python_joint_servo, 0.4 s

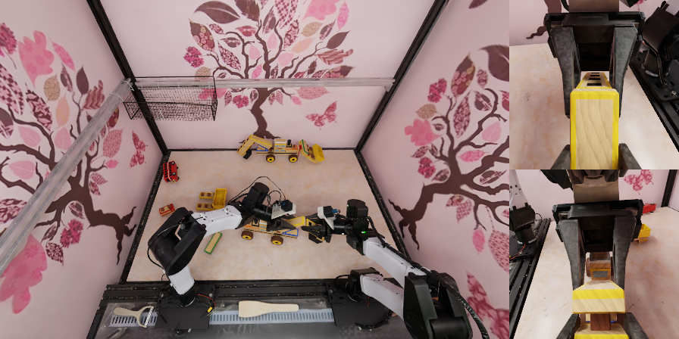R joints 3 61 18 8 -73 -32, 203 -135 161, 19 97 -17, 98 -20 -3, 31. L joints -44 99 55 10 52 28, 212 -87 154, -18 -91 -36, -98 19 1, 31. Camera -123 63 887, 63 -1 -77, -2 -100 0
right.servo_j([0.057, 1.062, 0.309, 0.139, -1.268, -0.561])
right.gripper.move(0.031)
left.servo_j([-0.765, 1.727, 0.958, 0.167, 0.900, 0.482])
left.gripper.move(0.031)

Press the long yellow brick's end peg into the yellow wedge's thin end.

right.servo_j([0.085, 1.034, 0.311, 0.192, -1.253, -0.518])
right.gripper.move(0.018)
left.servo_j([-0.766, 1.730, 0.957, 0.172, 0.899, 0.478])
left.gripper.move(0.018)
